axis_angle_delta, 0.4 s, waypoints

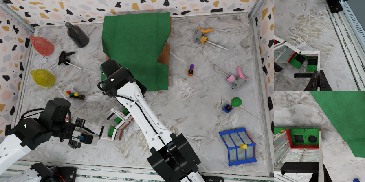R 317 -75 122, 5 -3 -100, 77 -64 5, 5. L 165 67 142, -14 -70 -70, -97 24 -4, 5. Camera 146 -210 844, 27 18 -95, 4 -98 -17

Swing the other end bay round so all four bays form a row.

right position: -0.3 2.1 -0.2; rotation: 0.13 0.25 0.96 9.3; gripper: 0.0
left position: 0.2 -0.1 0.7; rotation: -0.08 0.18 -0.98 15.2; gripper: 0.0
